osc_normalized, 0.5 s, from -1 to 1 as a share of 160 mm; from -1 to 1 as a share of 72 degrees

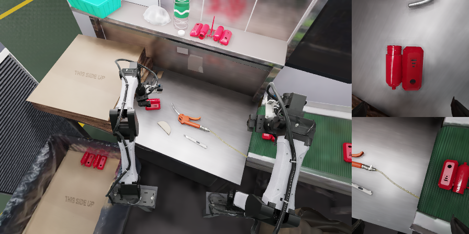R 276 -277 319, 52 -1 -86, -2 -100 0, 92. L 503 237 112, 20 -28 -94, -96 -23 -13, 91. Camera -106 35 962, 51 4 -86, 9 -100 2

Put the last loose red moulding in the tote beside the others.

[0.000, 0.000, 0.000, 0.000, 0.000, 0.000, -1.00, 0.061, -0.008, -0.061, 0.008, 0.012, 0.012, -0.99]
